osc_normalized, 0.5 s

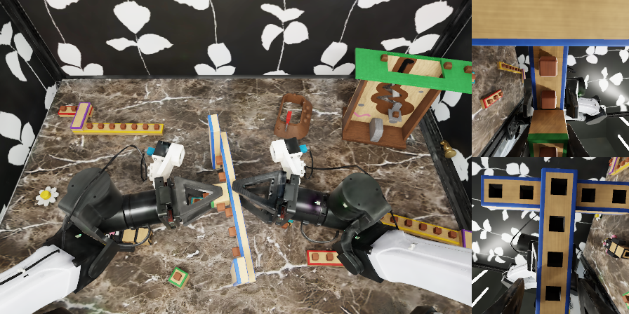R 226 3 239, 18 98 9, 15 6 -99, 55. L 219 46 237, 21 -98 -2, -14 -5 99, 31. Camera 1 5 712, 53 1 -85, 0 -100 -1

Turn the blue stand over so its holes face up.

[-0.002, 0.004, -0.001, 0.000, 0.000, 0.000, -0.20, 0.000, 0.000, 0.000, 0.000, 0.000, 0.000, 1.00]
